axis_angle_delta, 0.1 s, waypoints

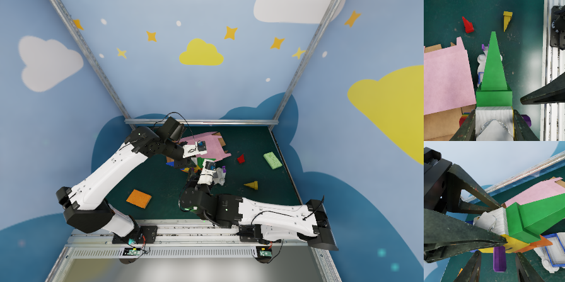R 200 6 283, 90 32 -29, 13 -85 -52, 36. L 244 12 294, 12 -55 -83, -99 -12 -7, 38. Camera -52 -56 800, 63 -2 -78, -1 -100 2

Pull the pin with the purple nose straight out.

right position: 0.5 0.9 -1.4; rotation: -0.42 0.14 0.90 2.2; gripper: 3.6
left position: 0.2 0.0 -0.2; rotation: 0.59 0.70 0.40 0.8; gripper: 0.0
